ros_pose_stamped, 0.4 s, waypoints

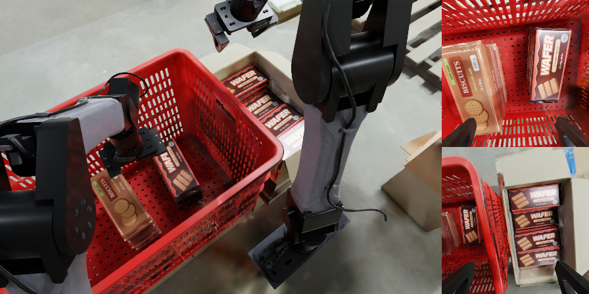R 394 -341 483, 27 -4 -96, -14 -99 1, 91. L 378 -24 284, 16 0 -99, -12 -99 -2, 91. Camera -6 2 911, 40 -30 -87, -60 -80 0
right_pose: {position: {x: 0.3939, y: -0.3409, z: 0.4831}, orientation: {x: 0.988, y: -0.067, z: 0.138, w: 0.012}}
right_gripper: {position: 0.0915}
left_pose: {position: {x: 0.3775, y: -0.0242, z: 0.2840}, orientation: {x: -0.995, y: 0.060, z: -0.082, w: 0.005}}
left_gripper: {position: 0.0908}

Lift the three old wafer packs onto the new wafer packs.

right_pose: {position: {x: 0.3938, y: -0.3409, z: 0.4830}, orientation: {x: 0.988, y: -0.068, z: 0.138, w: 0.012}}
right_gripper: {position: 0.0920}
left_pose: {position: {x: 0.3714, y: -0.0230, z: 0.2944}, orientation: {x: -0.995, y: 0.068, z: -0.073, w: -0.005}}
left_gripper: {position: 0.0920}
